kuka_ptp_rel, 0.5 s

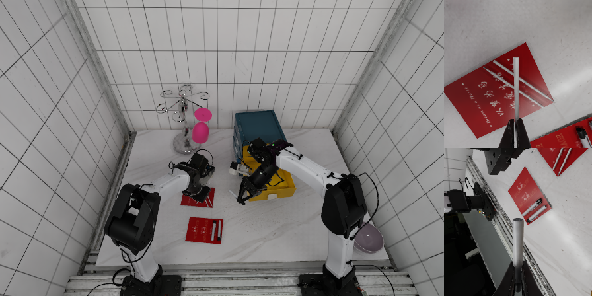R joints 32 113 97 -75 -45 -8, 251 -5 170, -39 59 -71, 49 -52 -70, 9. L joints -23 100 64 -39 3 9, 327 152 58, 20 -14 -97, -55 -84 1, 2. Camera -125 73 906, 64 -1 -77, -1 -100 1

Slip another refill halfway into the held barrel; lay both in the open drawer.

R: GRIP(0.0)
L: PTP_REL {A1 0.57, A2 -8.17, A3 -7.64, A4 10.76, A5 3.37, A6 34.25}
L: GRIP(0.0)
